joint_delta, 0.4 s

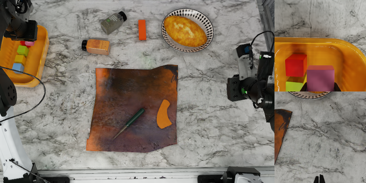R joints -4 65 55 -47 -8 -11, 295 -300 178, 55 9 -83, 17 -98 0, 0. L joints 9 137 124 -62 2 13, 524 376 74, 27 -1 -96, -8 -100 -2, 29. Camera 4 3 863, 36 -2 -93, -1 -100 2

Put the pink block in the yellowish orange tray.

L501515414593510508471
